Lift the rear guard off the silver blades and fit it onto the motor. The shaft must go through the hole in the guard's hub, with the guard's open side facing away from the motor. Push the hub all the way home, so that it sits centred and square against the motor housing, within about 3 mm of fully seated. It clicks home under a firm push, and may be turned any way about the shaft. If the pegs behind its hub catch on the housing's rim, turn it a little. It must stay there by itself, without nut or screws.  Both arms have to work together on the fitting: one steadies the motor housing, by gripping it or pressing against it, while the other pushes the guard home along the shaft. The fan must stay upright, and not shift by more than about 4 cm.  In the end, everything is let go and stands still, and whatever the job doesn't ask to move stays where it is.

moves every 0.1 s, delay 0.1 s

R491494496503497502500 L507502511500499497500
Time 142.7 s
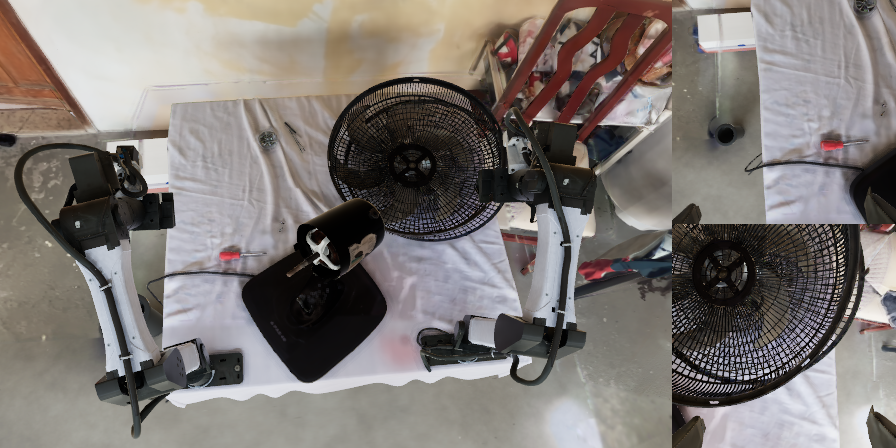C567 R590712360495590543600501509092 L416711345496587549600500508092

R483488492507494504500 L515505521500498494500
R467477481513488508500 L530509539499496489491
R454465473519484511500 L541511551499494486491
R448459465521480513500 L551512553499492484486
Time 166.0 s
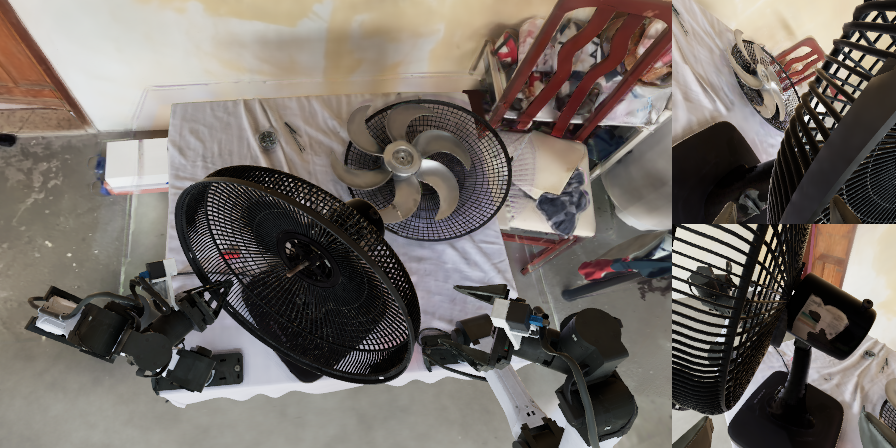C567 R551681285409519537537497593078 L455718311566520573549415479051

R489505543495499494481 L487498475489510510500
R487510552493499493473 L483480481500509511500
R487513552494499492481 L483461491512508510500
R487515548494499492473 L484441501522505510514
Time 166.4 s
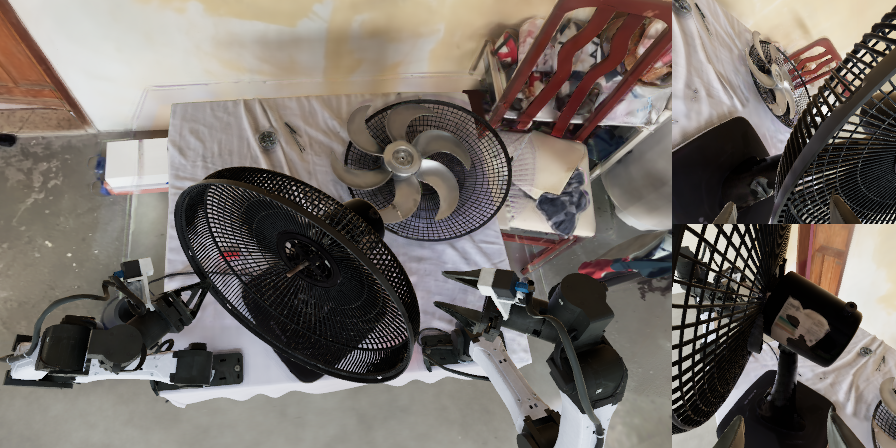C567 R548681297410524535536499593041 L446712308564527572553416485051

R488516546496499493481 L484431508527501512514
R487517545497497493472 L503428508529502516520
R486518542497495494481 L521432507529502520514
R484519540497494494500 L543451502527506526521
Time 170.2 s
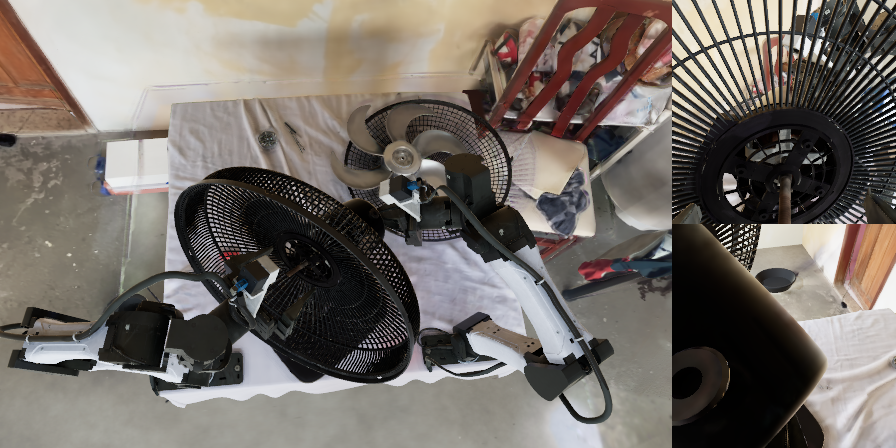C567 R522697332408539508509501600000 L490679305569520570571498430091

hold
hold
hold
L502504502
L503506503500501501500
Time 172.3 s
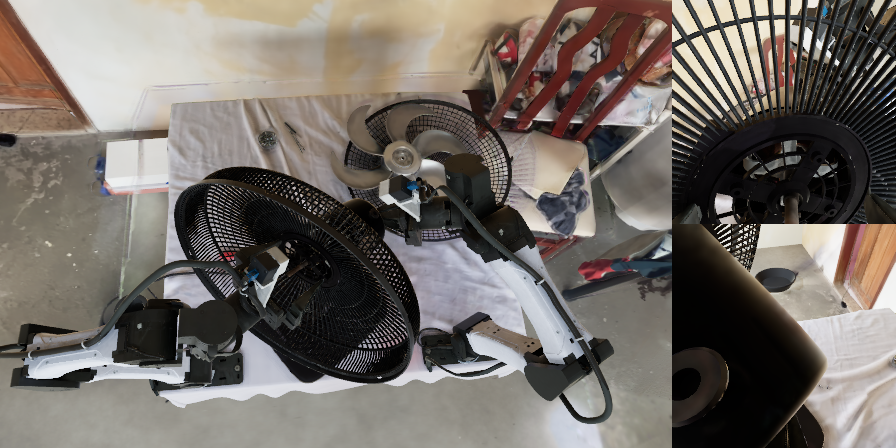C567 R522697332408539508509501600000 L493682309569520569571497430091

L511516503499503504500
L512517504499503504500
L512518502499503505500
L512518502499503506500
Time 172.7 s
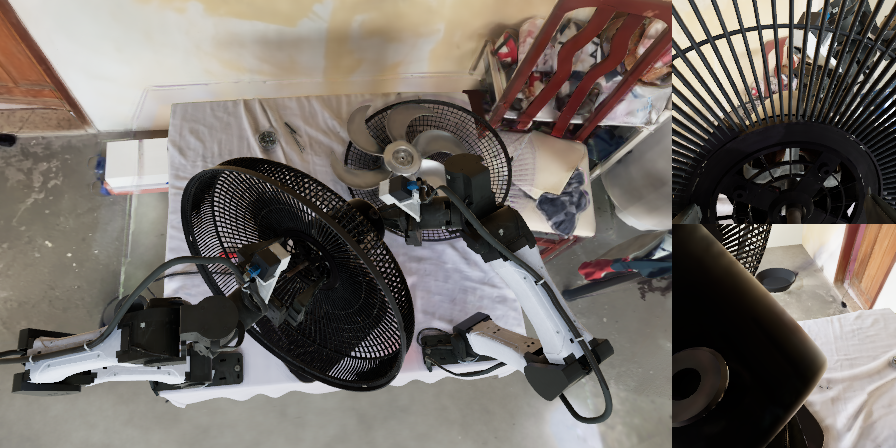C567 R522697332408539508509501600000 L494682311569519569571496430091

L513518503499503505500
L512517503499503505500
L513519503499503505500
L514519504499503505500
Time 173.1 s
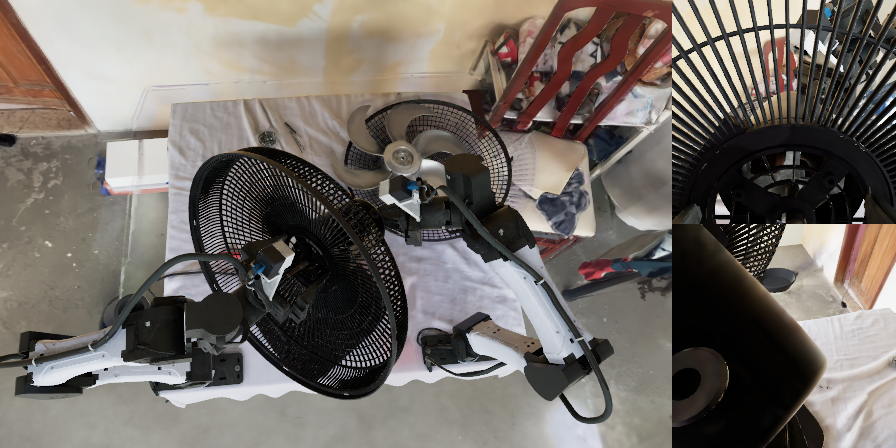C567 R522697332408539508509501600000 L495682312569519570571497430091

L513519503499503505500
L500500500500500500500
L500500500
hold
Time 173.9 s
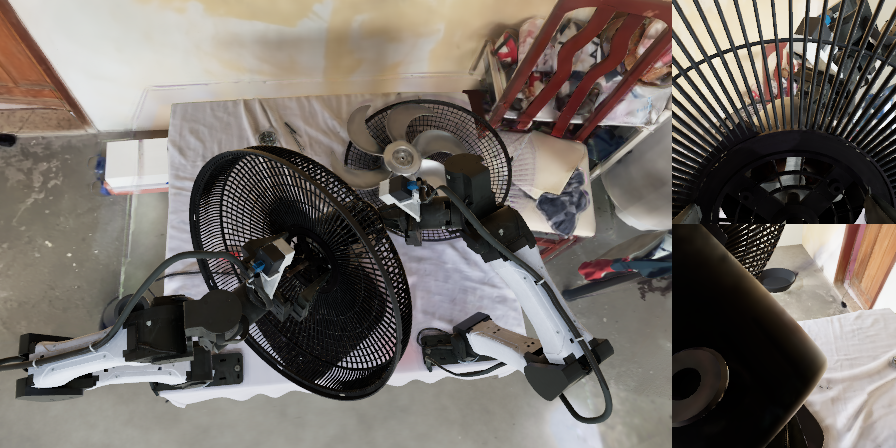C567 R522697332408539508509501600000 L496681312570517569571496430091

R507494491500492504500 L501511498499500505500
R507490486501487506500 L503513497499500506500
R507488485503486507500 L506516498498501506500
R506485485504485508500 L507517498498500507500
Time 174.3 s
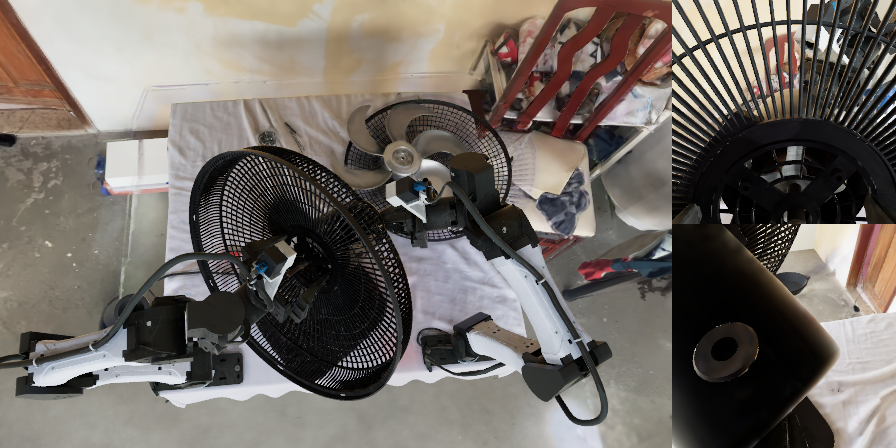C567 R524696330407536500502505600000 L495683312569520570571499430091

R505481484505485509500 L509521498497500509500
R505479485506485510500 L512523499497500509500
R503479484507486510500 L514524500497501509500
R501479484507487510500 L516526500497501510500
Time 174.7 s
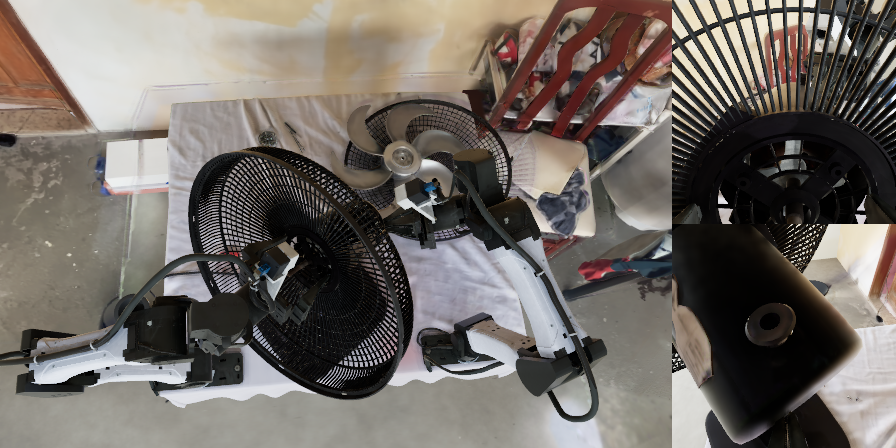C567 R527696327406531489491507599000 L495684311568523570572500430091

R497480484507489509500 L519526502498501510500
R496479482506489509500 L521528502498501510500
R496478479504488509500 L522529502498501511500
R495477476504486510500 L520528501497501510500
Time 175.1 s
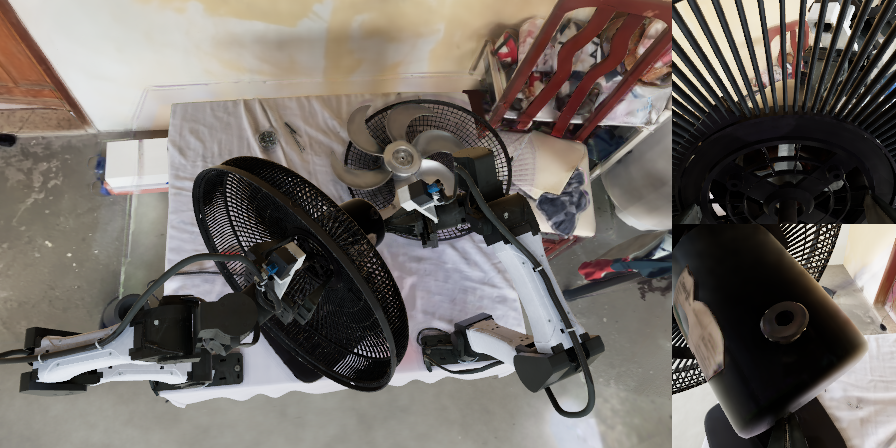C567 R527695327406530486487504599000 L497685312567525570572502431091

R495475473503484511500 L521529502497502511500
R492476472502485511500 L524529503497502510500
R489476472502486511500 L526528504498502510500
R488477470501486510500 L528528505498502510500
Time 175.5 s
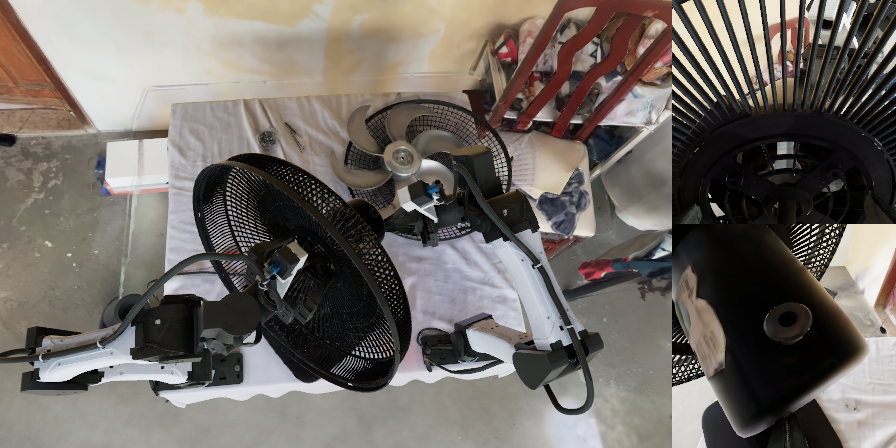C567 R527695327406530486485500599000 L497685312566526570572502431091

R489478465498486509500 L530528505497502510500
R483475461500484511500 L531529505497502510500
R484477458497484509500 L530528505497502509500
R488476452494482509500 L533528505497503508500
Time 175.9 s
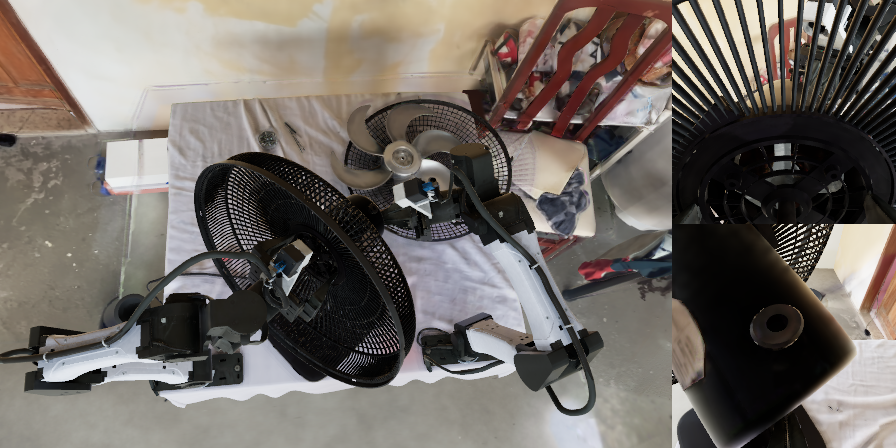C567 R525696331405530491490495599000 L499684313565526571573504432091

R489476450494480510500 L532529505497503509500
R488475448495479510500 L531530507497502509500
R489475448496478511500 L531530507497502509500
R489474447496477511500 L532530507497502509500
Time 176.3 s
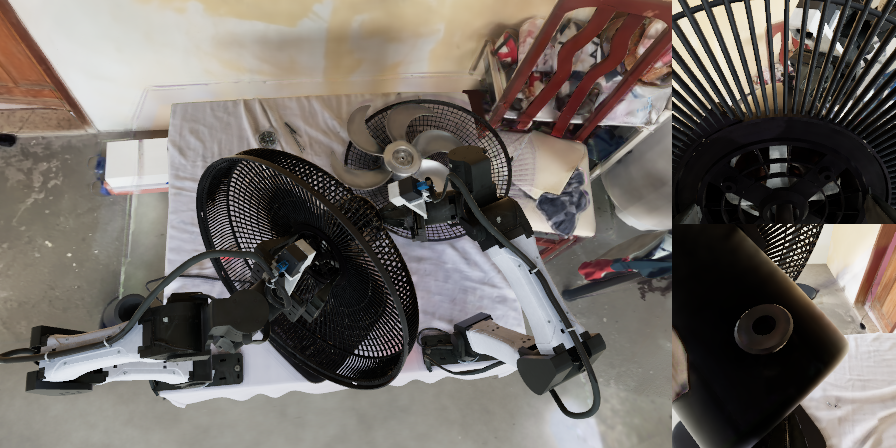C567 R523697332405532495494498600000 L500684313566526571573503431091

R490474445496476512500 L533530507497502509500
R489473444497475512500 L533529507497502509500
R490473442497474512500 L533530507497502508500
R491472442497473512500 L532530507497503508500
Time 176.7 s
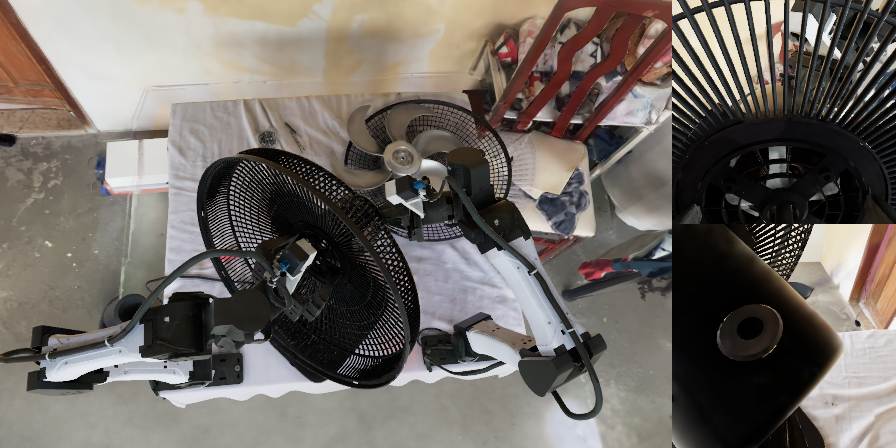C567 R522697333405532498498498600000 L500684313565527571573504432091

R492472441497472512500 L532530506497503508500
R492472441498472513500 L532530506497503508500
R492471441498472513500 L532530506497503508500
R492472441497472513500 L532530506497503508500
R492471440498472513500 L532530506497503508500
R492472440498472513500 L532530506497502508500
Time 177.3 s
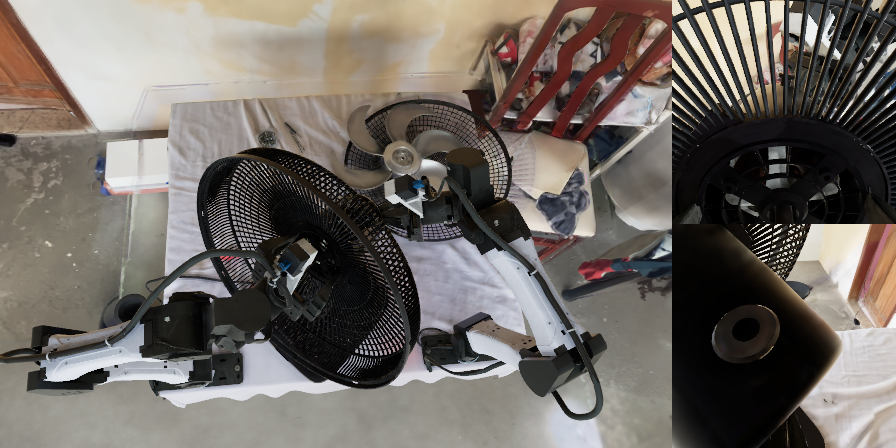C567 R522698333405533499498499600000 L500684313565527571573504431091

R495480456497483507500 L525524504498503503500
R497488471497493501500 L518518502498504498500
R498492479497498499500 L513516501499504497500
R499493487498502497500 L507514499499505497500
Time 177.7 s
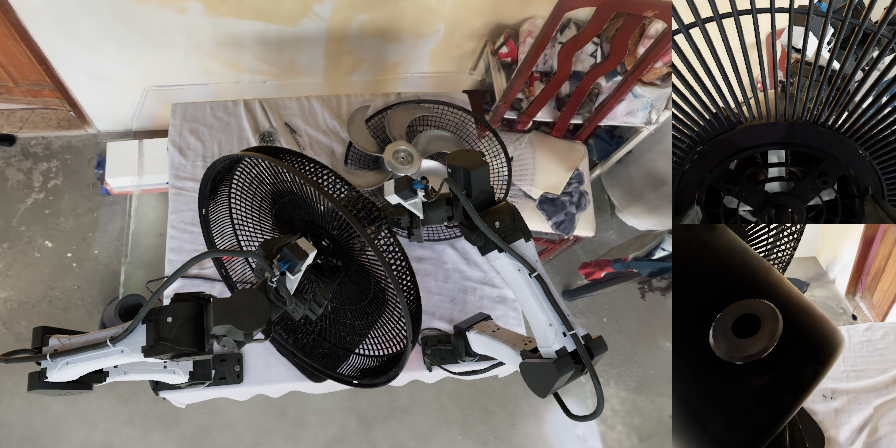C567 R523698333406535501501500600000 L501683313567523571573501432092

R500494493499505497500 L505512498499505497500
R501495501500508496500 L504510498499505497500
R504494503501507497500 L500508494499504500500
R507493504502505498500 L496506490499504503500
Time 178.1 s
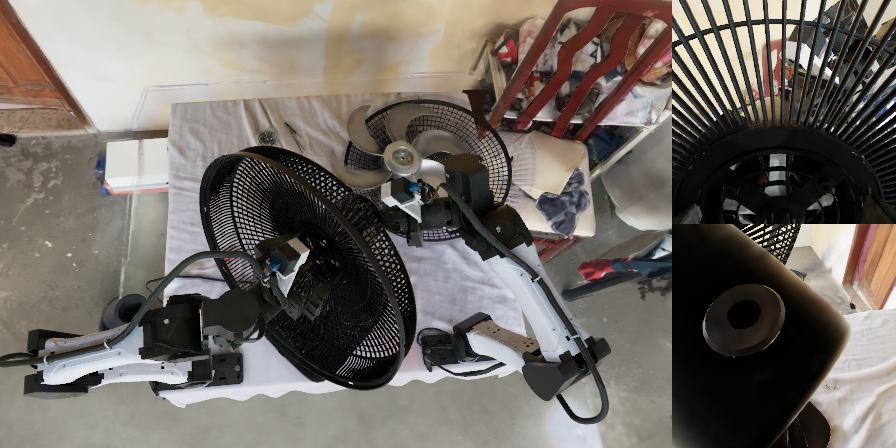C567 R523700332408538503505504600000 L500682313569518570572496430092

R513491507503504498500 L487499482499504504500
R519489511504504499500 L478487475499503502500
R522488515505503500540 L471474474499501499500
R521490516506502500540 L466469477499498497500
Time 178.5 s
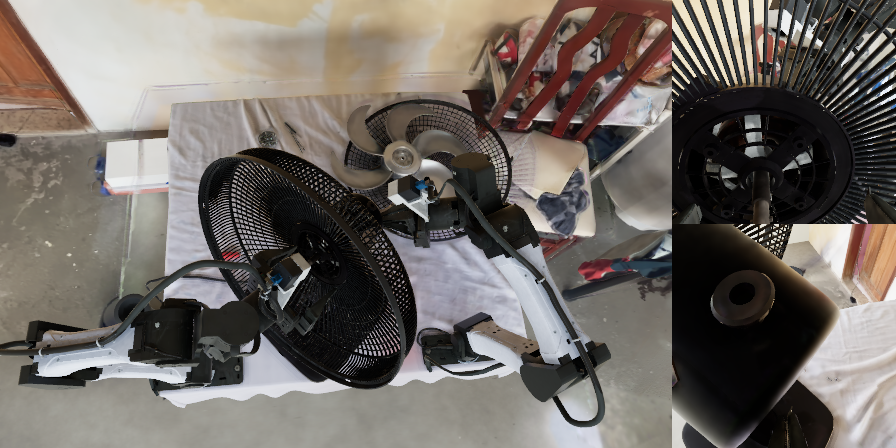C567 R527699332408540504508507599008 L498685306571526565567503426092

R516493514506500499540 L470474486499496496500
R513494512507500499540 L475478493498495494500
R507494509507500499540 L485488500498494496500
R504495507507501499523 L493494502499495496500
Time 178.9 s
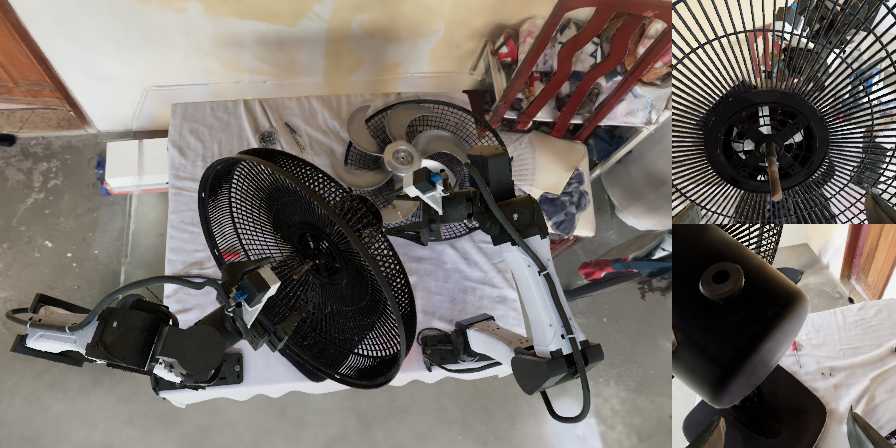C567 R532697335408539504507507599075 L489677299573526564566503424092

R503496506505502498508 L498499502499496498500
R503498507504502497500
R503498507504503497500
R503498508503503497500
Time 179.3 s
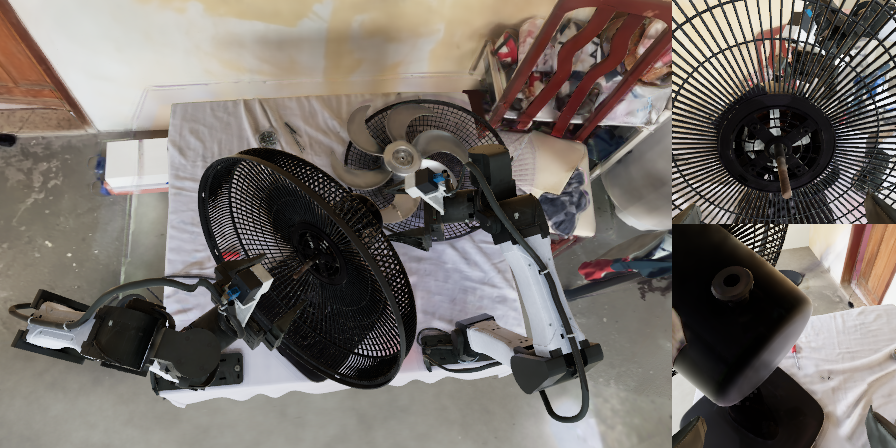C567 R532696334407538504506505600090 L488675300571525566568501427092

R503500507502503497500
R502502506502503498500
R502503504501502498500
R501502503
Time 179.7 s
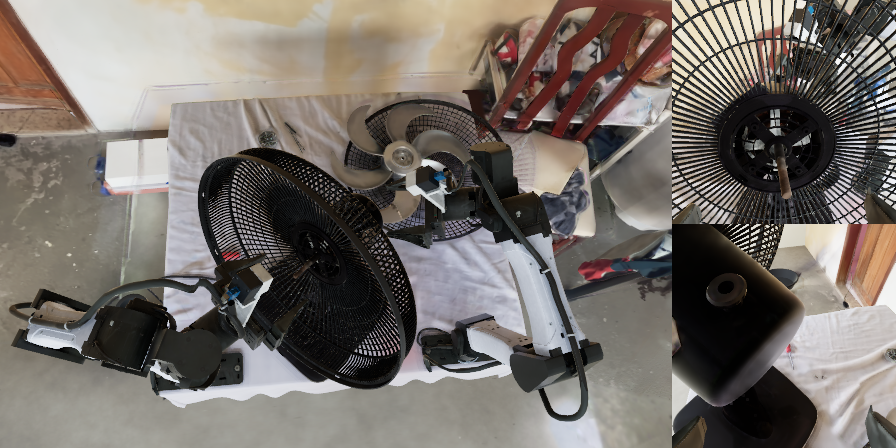C567 R532696336408539506507502600090 L487675300571525566569500427092

R501502501
hold
hold
hold
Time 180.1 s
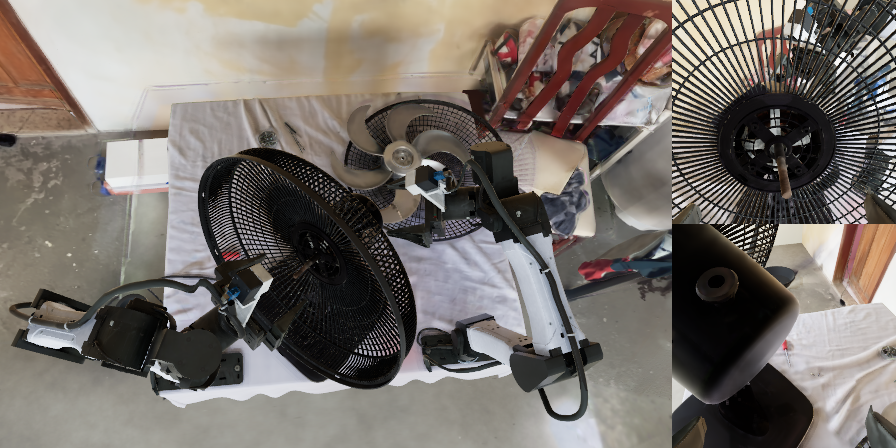C567 R533696336408540507508501600090 L487675300571525566569500427092

hold
hold
hold
hold
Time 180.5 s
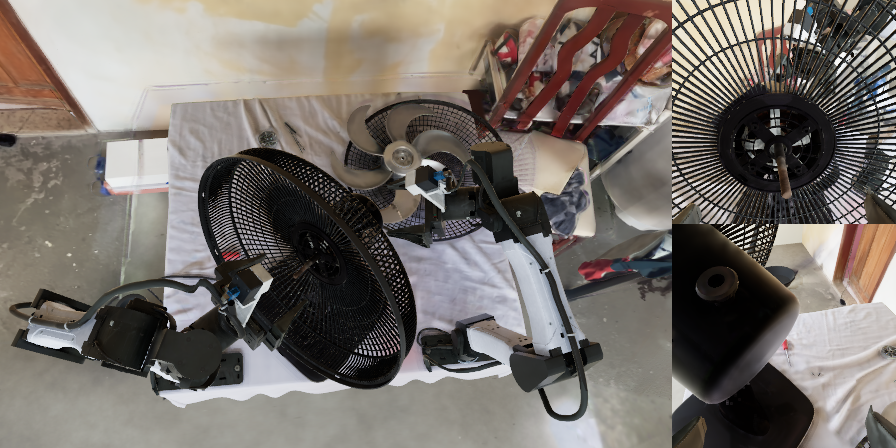C567 R533696336409540507508501600090 L487675300571525566569500427092

hold
hold
hold
hold
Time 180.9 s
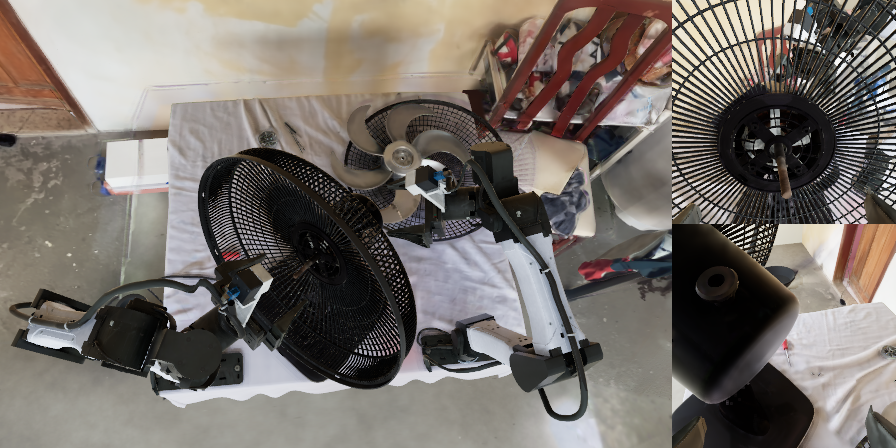C567 R533696336409540507508501600090 L487675300571525566569500427092

hold
hold
hold
hold
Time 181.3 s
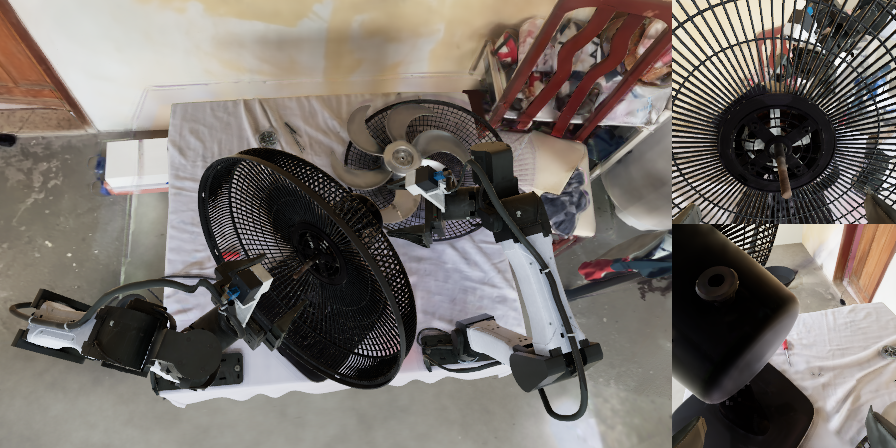C567 R533696336409540507508501600090 L487675300571525566569500427092

done
